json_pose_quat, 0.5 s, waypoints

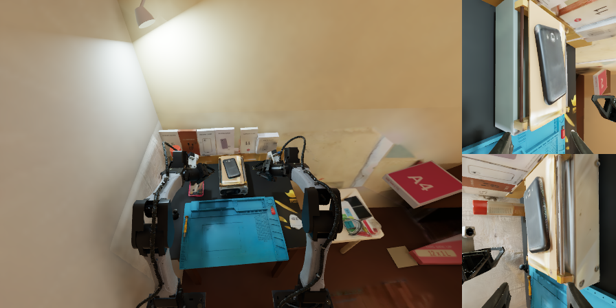R 504 -108 157, 38 81 -45, 0 -49 -87, 49. L 490 121 160, 48 -65 -59, 4 -65 76, 49. Camera -83 23 899, 69 -1 -73, -2 -100 -1
{"right": {"position": [0.504, -0.108, 0.157], "rotation": [0.497, -0.846, 0.099, -0.166], "gripper": 0.049}, "left": {"position": [0.490, 0.121, 0.160], "rotation": [0.399, 0.883, 0.119, 0.218], "gripper": 0.049}}

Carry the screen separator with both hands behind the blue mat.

{"right": {"position": [0.505, -0.108, 0.161], "rotation": [0.499, -0.844, 0.094, -0.172], "gripper": 0.050}, "left": {"position": [0.491, 0.121, 0.157], "rotation": [0.398, 0.883, 0.119, 0.217], "gripper": 0.050}}
